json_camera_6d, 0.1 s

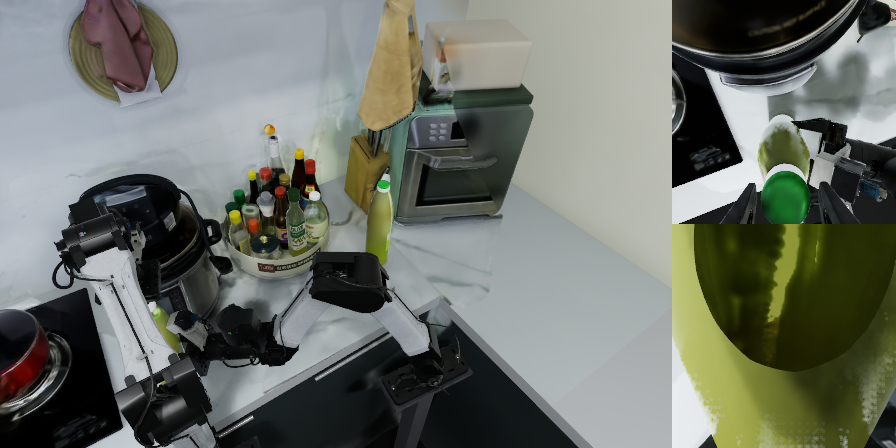R -358 266 949, -99 9 11, 2 -66 75, 58. L -360 136 837, -7 45 89, 98 -13 14, 44. Camera 973, 0 -73 -68
{"right": {"position": [-0.358, 0.266, 0.949], "rotation": [-0.134, -0.744, -0.654, 0.022, -0.662, 0.749], "gripper": 0.058}, "left": {"position": [-0.360, 0.136, 0.837], "rotation": [-0.174, -0.885, 0.432, 0.982, -0.125, 0.139], "gripper": 0.044}}

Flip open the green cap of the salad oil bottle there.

{"right": {"position": [-0.358, 0.266, 0.949], "rotation": [-0.134, -0.744, -0.655, 0.021, -0.663, 0.749], "gripper": 0.018}, "left": {"position": [-0.358, 0.141, 0.826], "rotation": [-0.167, -0.927, 0.337, 0.982, -0.125, 0.141], "gripper": 0.044}}
